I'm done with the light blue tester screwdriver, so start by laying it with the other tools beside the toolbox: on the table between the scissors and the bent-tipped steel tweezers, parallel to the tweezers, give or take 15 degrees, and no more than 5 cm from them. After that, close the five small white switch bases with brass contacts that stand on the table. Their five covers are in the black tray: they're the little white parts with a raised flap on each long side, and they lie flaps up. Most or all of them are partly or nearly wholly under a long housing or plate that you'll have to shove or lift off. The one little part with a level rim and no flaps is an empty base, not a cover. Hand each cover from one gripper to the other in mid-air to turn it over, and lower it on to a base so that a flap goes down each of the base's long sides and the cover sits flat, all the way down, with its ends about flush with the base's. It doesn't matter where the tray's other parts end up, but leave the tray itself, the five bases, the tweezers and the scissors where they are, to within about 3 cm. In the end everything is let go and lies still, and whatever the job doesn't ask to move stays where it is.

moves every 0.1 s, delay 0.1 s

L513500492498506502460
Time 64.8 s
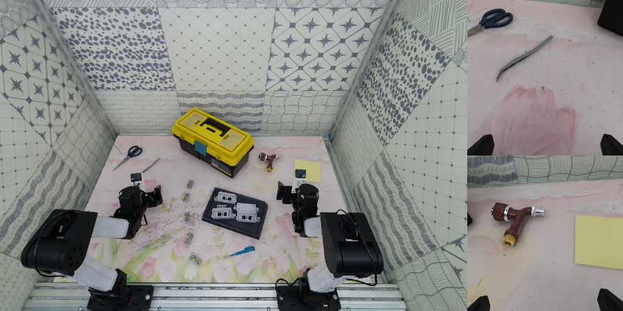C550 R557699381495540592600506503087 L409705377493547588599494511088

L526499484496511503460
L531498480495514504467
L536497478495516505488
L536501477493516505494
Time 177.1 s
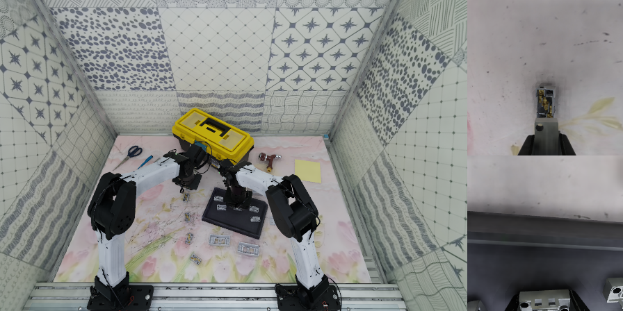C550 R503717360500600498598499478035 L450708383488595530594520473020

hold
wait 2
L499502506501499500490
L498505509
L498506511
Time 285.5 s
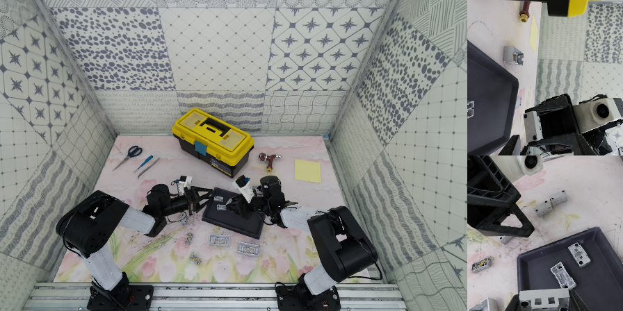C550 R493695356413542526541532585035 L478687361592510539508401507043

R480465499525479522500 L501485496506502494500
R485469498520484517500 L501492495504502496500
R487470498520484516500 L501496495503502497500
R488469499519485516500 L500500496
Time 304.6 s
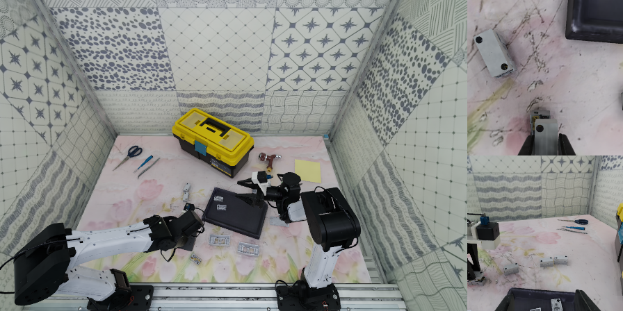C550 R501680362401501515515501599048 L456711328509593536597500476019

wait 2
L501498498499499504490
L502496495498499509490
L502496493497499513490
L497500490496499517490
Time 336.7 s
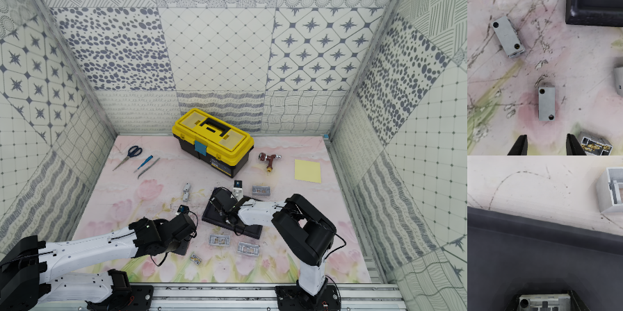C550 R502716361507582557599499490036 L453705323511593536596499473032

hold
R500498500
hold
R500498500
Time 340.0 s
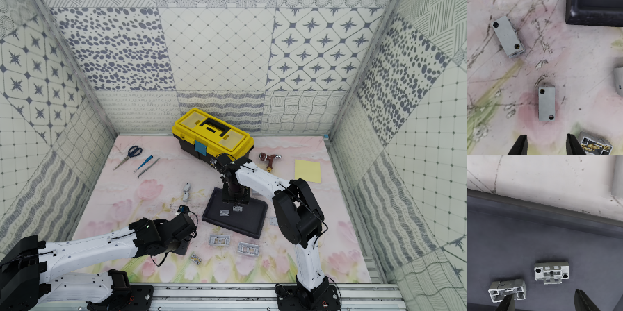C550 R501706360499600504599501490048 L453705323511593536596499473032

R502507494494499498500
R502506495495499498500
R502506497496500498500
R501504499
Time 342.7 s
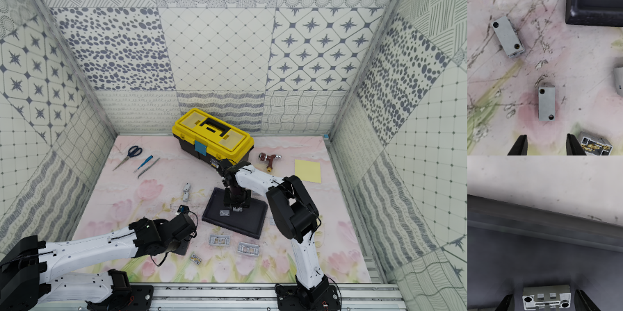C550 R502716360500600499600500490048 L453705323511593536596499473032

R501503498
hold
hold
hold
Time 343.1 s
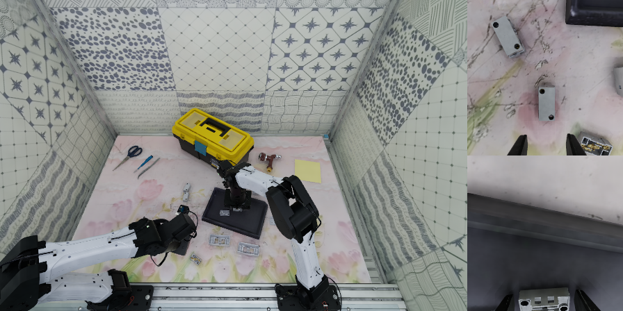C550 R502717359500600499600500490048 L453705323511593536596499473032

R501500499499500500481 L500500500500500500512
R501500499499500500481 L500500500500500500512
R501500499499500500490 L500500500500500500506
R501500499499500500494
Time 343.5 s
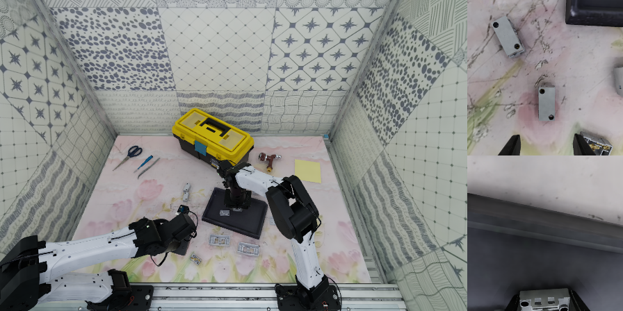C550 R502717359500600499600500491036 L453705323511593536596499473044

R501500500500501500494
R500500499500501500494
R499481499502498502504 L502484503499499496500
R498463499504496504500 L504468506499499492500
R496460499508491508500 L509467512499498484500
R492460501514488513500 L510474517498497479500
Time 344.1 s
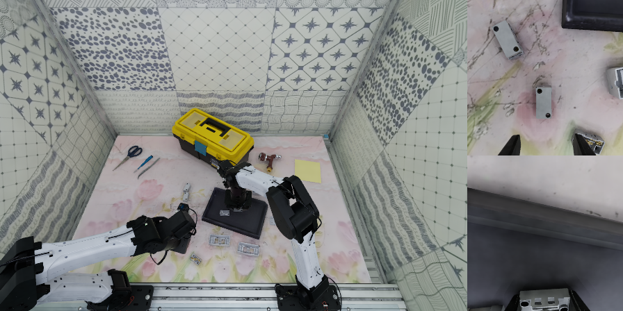C550 R503714359499600499600501493036 L455698325517592536596492475044

R489467503517485516500 L511487516497498477500
R486475505518484518500 L516491516497500475500
R482478509519483519500 L520492516498501473500
R480476511521482520500 L522490518499501472500
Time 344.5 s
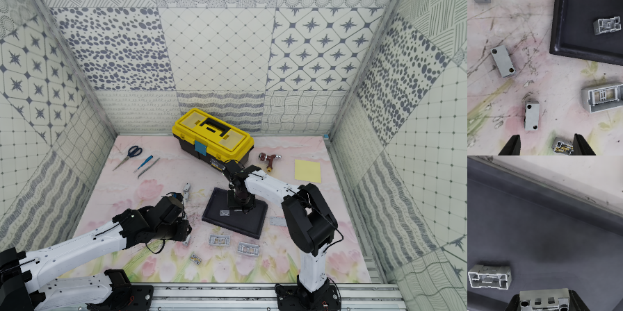C550 R503709356487599509599512508036 L456696330534588533594470482044

R479473513522482521500 L523487519500501471500
R478470514523482522500 L524485520500501470500
R477469515523482522500 L524485520500501469500
R477469514523482522500 L524485520500501469500
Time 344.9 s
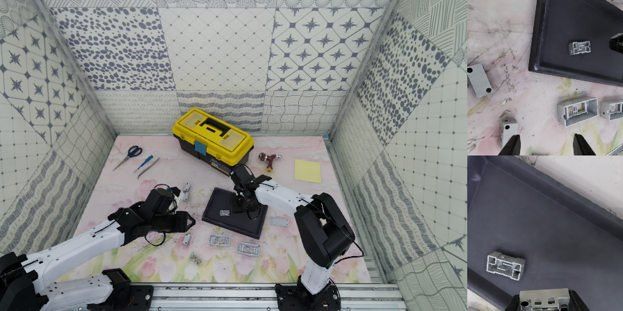C550 R501707355470593520593524526036 L460694337554578533584447486044

R476468513523482522500 L523486520500500469500
R476467513524482522500 L523484521500500469500
R476465512524481523500 L523481522501500469500
R476464512524481523500 L522479523502499468500
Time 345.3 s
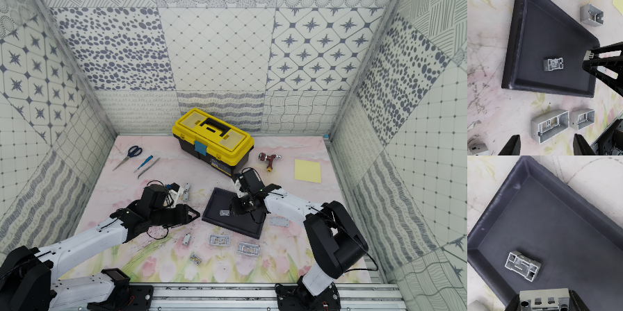C550 R499705356453584527584533544035 L465693342571563531568427492044

R476463511525481523500 L521478522502499468500
R476461510525480524500 L520476523502499468500
R477460509525480524500 L519473524503499468500
R477458509526480524500 L518471524504498467500
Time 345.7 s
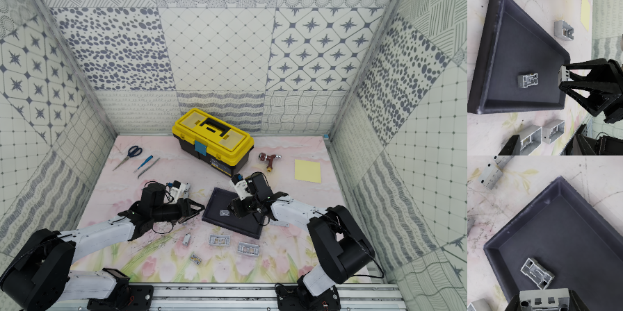C550 R496703356436571529570538561035 L470693348584544532547412499044

R477457507526480524500 L517471523504498467500
R478458505526480524500 L515469522504498467500
R479459504526480523500 L513466523505498467500
R481462503525480522500 L512464522506497468500
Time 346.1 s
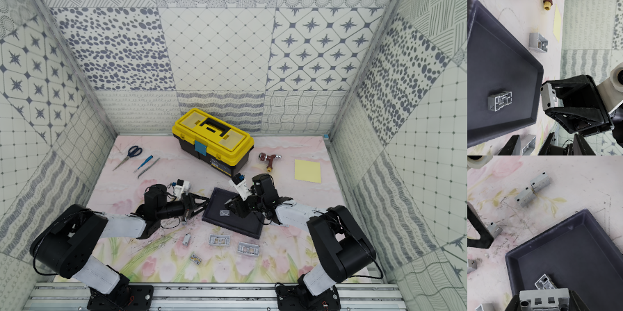C550 R493698357420553529552536577035 L475692355591523535522403506044

R484469502520484517500 L507465515508498475500
R485470500520484517500 L503466508509500483500
R486469499521483518500 L501466504510501488500
R486470498522482520500 L501474501508501493500
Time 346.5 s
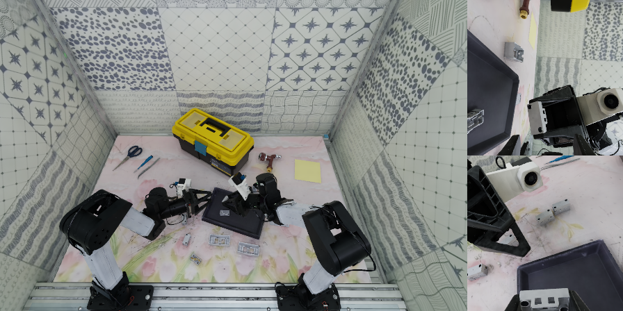C550 R489694358411538524537531588035 L477688359592507538505400506044

R487470498523481521500 L501482500506501495500
R487468496523481520500 L501486500505501496500
R488466495523482520500 L500488500505501497500
R490467495521484517500 L500492500504501498500
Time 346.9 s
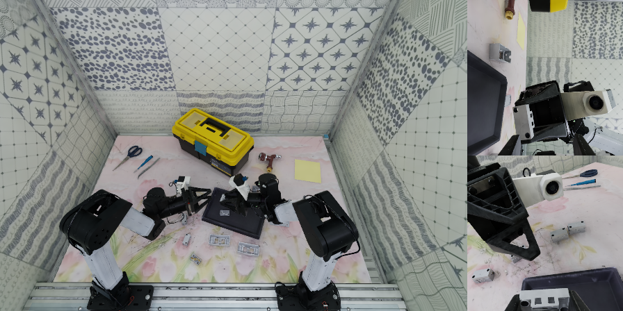C550 R487692358403522515520523595035 L477684359592502538501400502044

R491467496521485517500 L500496500
R492468498521485517500
R492469499519487516500
R494471500516490512500 L500503501
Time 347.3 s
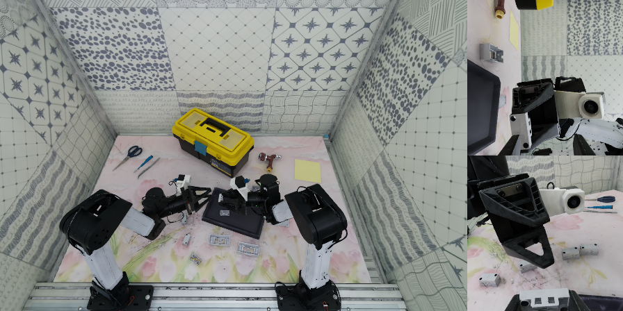C550 R485690357401510506507514599035 L477683359593500537500400500044

R496472499512494509500 L499503501
R497475500510496506500 L499503501
R498480501508497505500 L500503501
R498483501507498504500 L500503501
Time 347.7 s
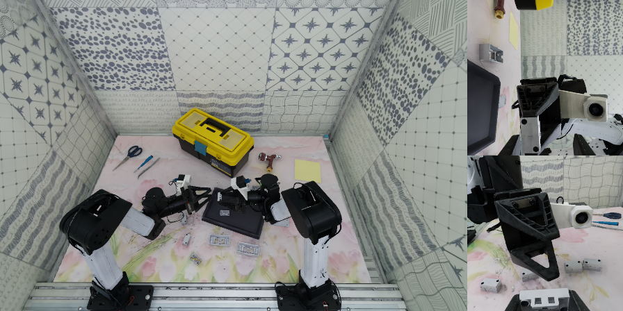C550 R484687356400504501501507600035 L477683359593500537500400500044

R498483502506498504500 L500502501
R498486502505499503500
R499490501503499502500
R500495500
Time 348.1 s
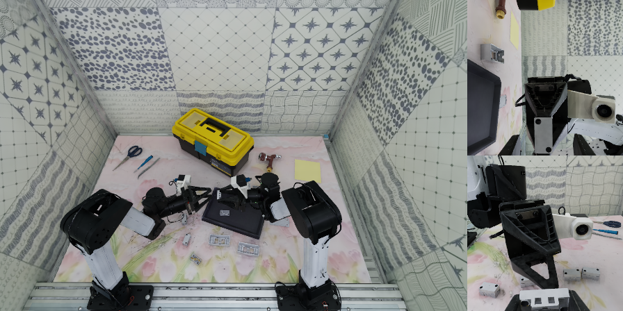C550 R484684357400501500500503600035 L477683359593500537500400500044

R500497500
R500498500
R500498501
hold
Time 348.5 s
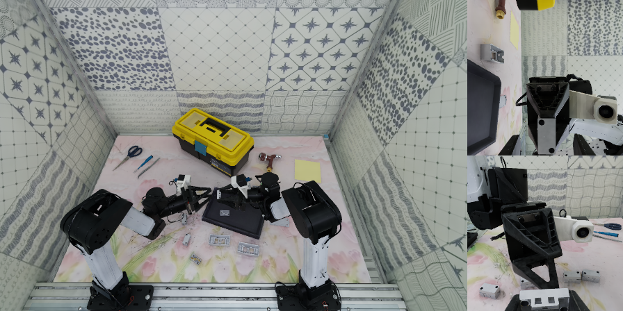C550 R484683357400501499499502600035 L477683359593500537500400500044

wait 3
L505501499
L510501499
L514501498
L515502497
L513502497
L510501498
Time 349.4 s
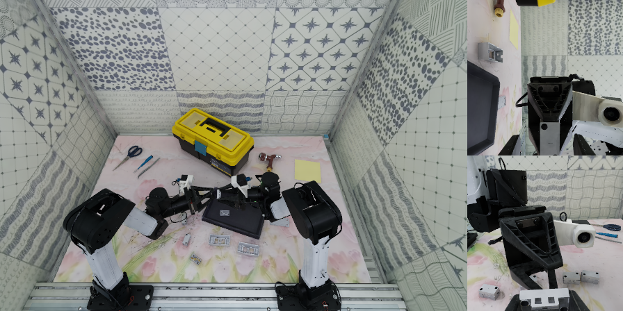C550 R484683357400501499499502600035 L481684359593500537500400500044

L509500497
L510500495
L509500494
L507500496
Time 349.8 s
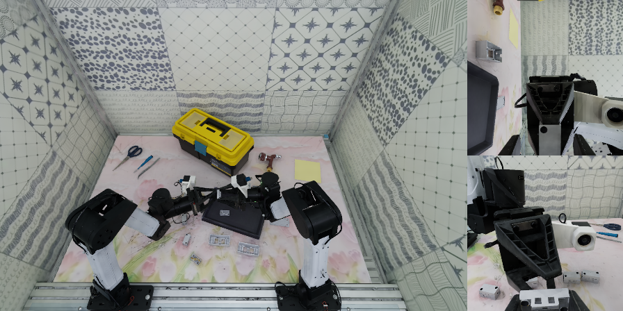C550 R484683357400501499499502600035 L483683358593500537500400500044

L504500497
L503500498
L503500497
L503500497
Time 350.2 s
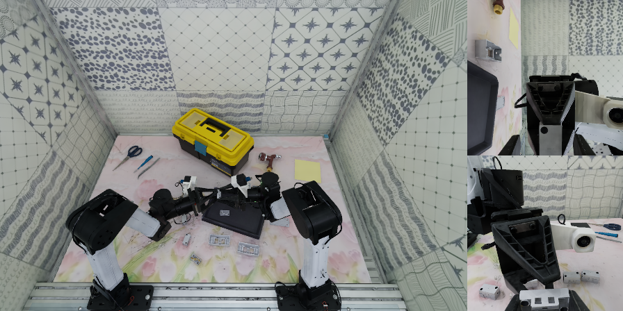C550 R484683357400501499499502600035 L483684358593500538500400500044

L503500497
L502500497
L501500498
hold
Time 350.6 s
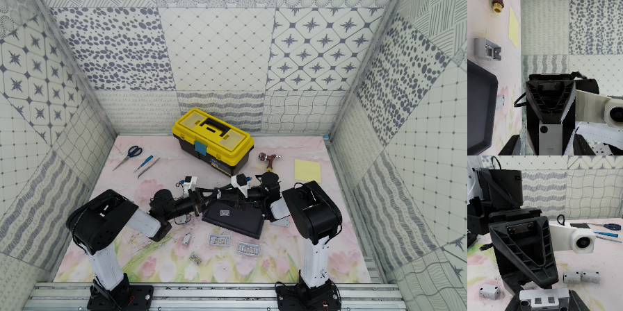C550 R484683357400501499499502600035 L484684357593500538500400500044

hold
L500500499500500501467
L500500499500500500467
L500500499500500500483
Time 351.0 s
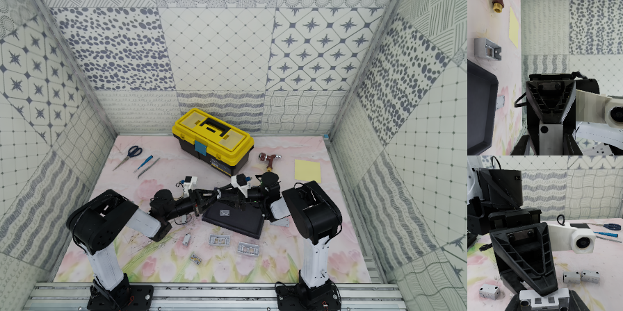C550 R484683357400501499499503600035 L484683357593500538500400500024

L500502499499500501492
L500502499499500501492
L500502499499500501492
L500502499
L500502499
L500502499
L500502499
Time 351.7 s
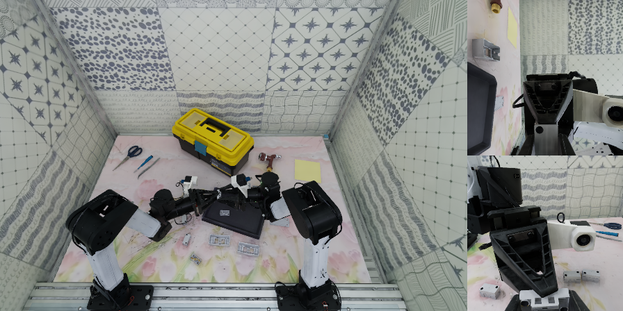C550 R484683357400501499499503600035 L484683357593500538500400499020

L500502499
L500502499
L500502499
L500502499
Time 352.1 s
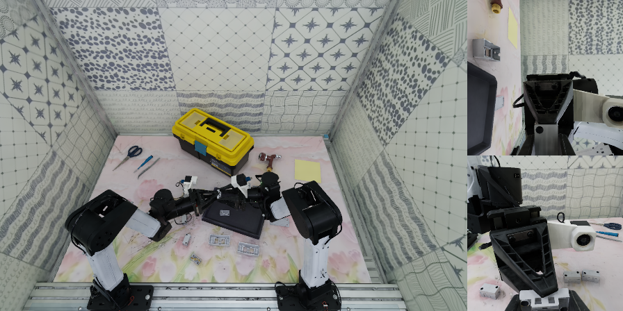C550 R484683357400501499499503600035 L484683357593500538501400499020

L500502499
L500502499
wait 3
R500499499501500500514
R500499499501500500513 L500502500
R500500499500500500509
R500503499 L500492503503500498490
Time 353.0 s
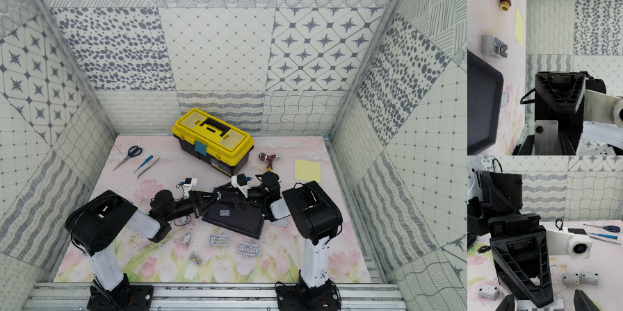C550 R484682357400500499499500600048 L484686356593504538503400503020

R500504499 L500490504503500497490
R500504499 L500490504503500497490
R500504499 L500491504503500497490
R500504499 L500492503503500498490
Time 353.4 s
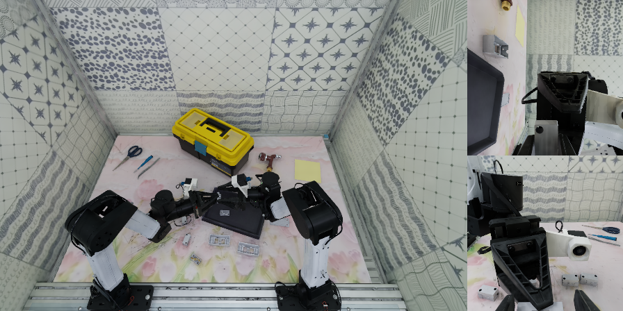C550 R484682357400500499499500600048 L484685357593503538502400502020

R500504499 L501494502
R500503499 L501497501
R500503499
R500502499
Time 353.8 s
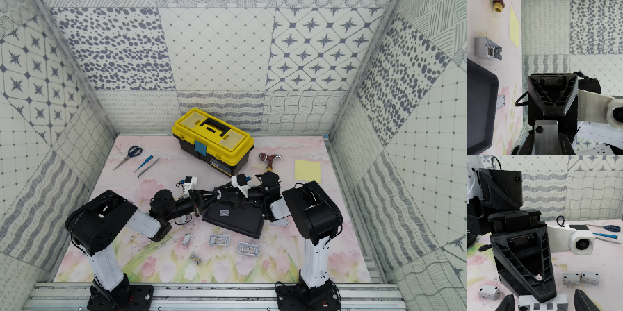C550 R484683357400501499499501600048 L484683357593501538501400500020

hold
hold
R515500503500503500500 L493503496502504502490
R529499506500505500500 L485504493505508504490
R533497506500505500500 L483505492507509505490
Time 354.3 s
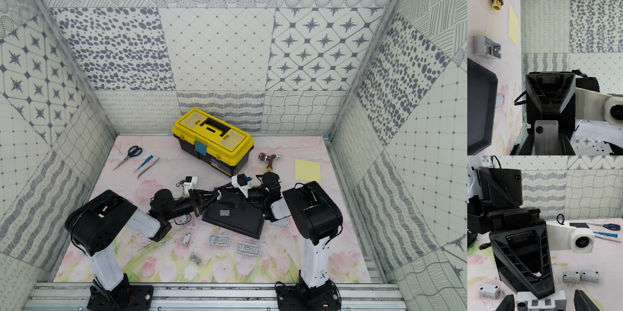C550 R487684358400501502502503600048 L483683357594501535501400499020

R536491509502508500500 L487507487509512506490
R535489509502509500500 L494509480510515508490
R530491508501509500500 L496509480509515508490
R518495505501505500500 L496510480511516509490
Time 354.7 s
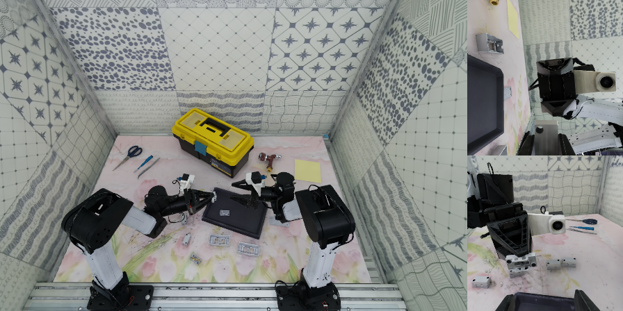C550 R498681361401501512512502599048 L480685355596502526505401491020

R506499500 L495508480513518510490
R501501498 L494506480516520510490
R500501497 L494505479517521510490
R500501497 L494508477517522510490
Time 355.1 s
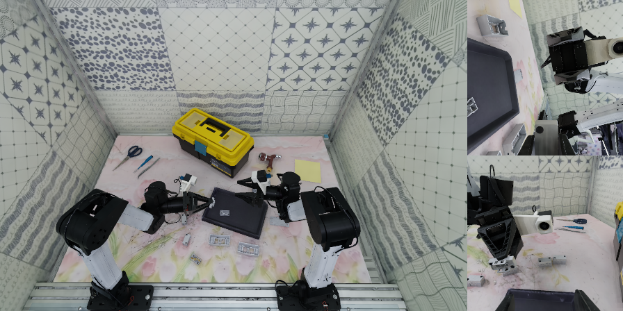C550 R501680362401501516516502599048 L478687351599508511510403478020

R500500497 L493511475515523511490
R500500498 L492512473515523511490
L491513471514523511490
L490515468513523511490
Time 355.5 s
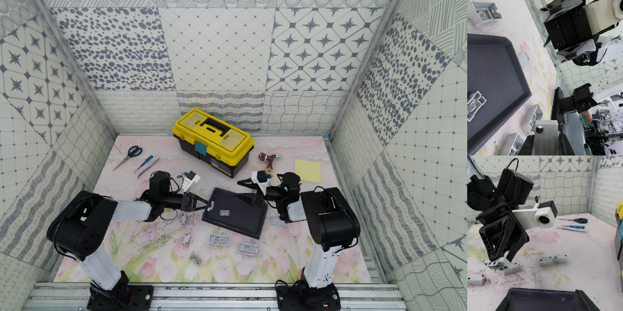C550 R501681362401501516516502599048 L477688348598517493513410457020

L488515466511523511490
L487516464510523511490
L486519462508523512490
L485520461508523513490
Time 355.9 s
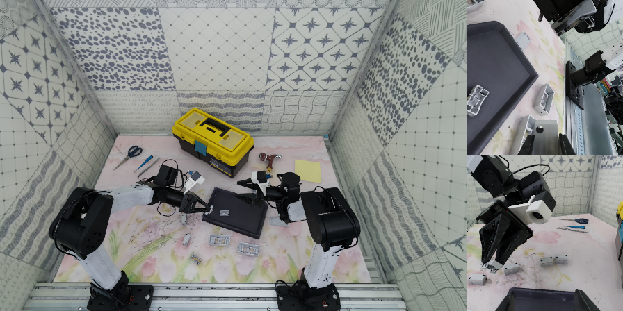C550 R501681362401501515515502599048 L476690344592530476509423437020

L485518462509523514490
L485516464510523513490
L486515464510523513490
L486514464510523514490
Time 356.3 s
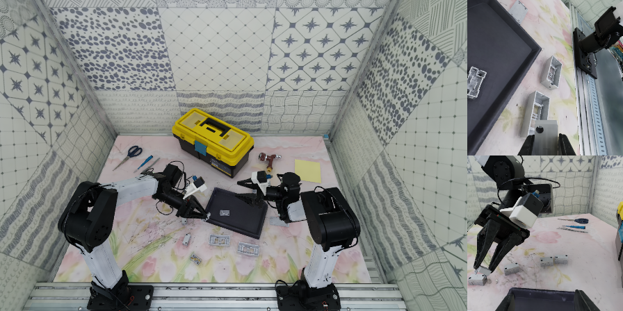C550 R501681362401501515515502599048 L473694339583544466503435424020

L486513466510523514490
L486512468510523514490
L486511469510523514490
L485511470509523514490
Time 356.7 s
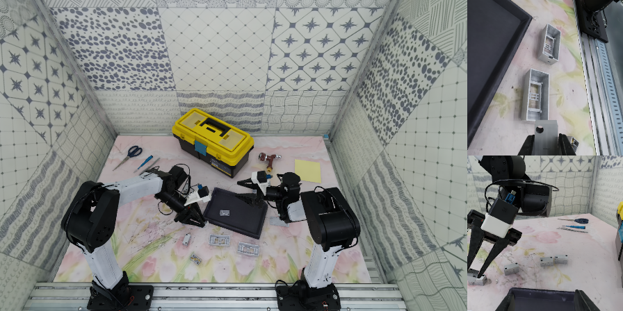C550 R501681362401501515515502599048 L471697334572557459494446416020

L484510470510523514490
L483508471510522514490
L483506472511522514490
L482504473511522514490
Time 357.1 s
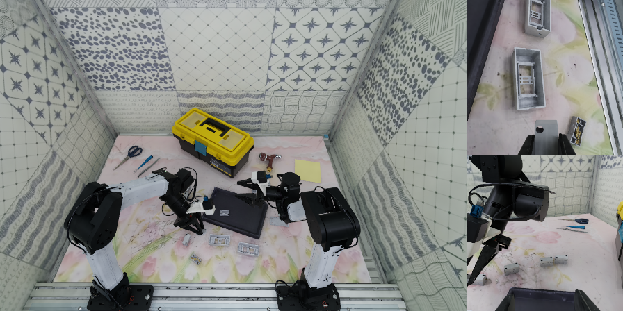C550 R501681362401501515515502599048 L469703328553571455480458411019

L482502473512522514490
L481503473512522514490
L479504473512522514490
L478505473510520514490
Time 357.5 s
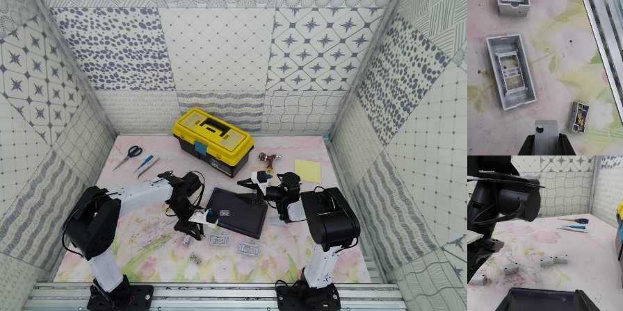C550 R501681362401501515515502599048 L468704324537583459465472411019

L477505475508518514490
L479504477507516513490
L481502481503511510490
L481501481503510509490
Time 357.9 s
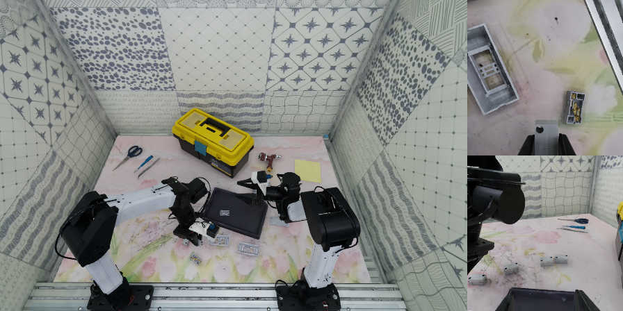C550 R501681362401501515515502599048 L466706320524590464454478414019

L481501482503510509490
L482501480504512510490
L483500481504512509490
L484500484502508508490
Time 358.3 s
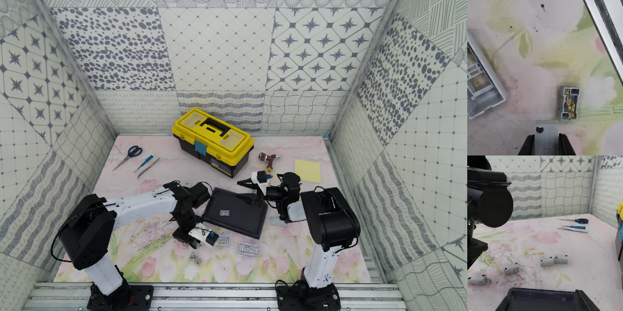C550 R501681362401501515515502599048 L465707318517593468447481417019

L484499487500505506490
L485498488499503505490
L485497487498503505490
L486497487497503505490
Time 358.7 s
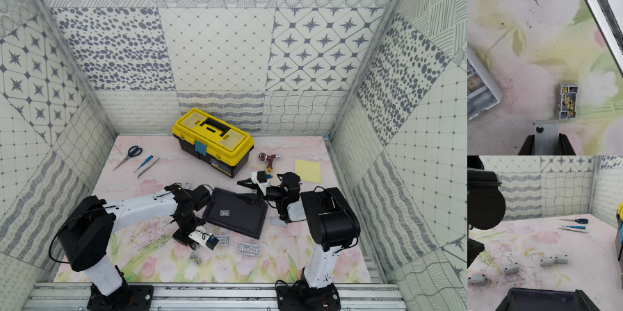C550 R501681362401501515515502599048 L464708318515594471446483418019

L486497487497503504490
L487497487497502504490
L490498489497502504490
L494498493497501503490
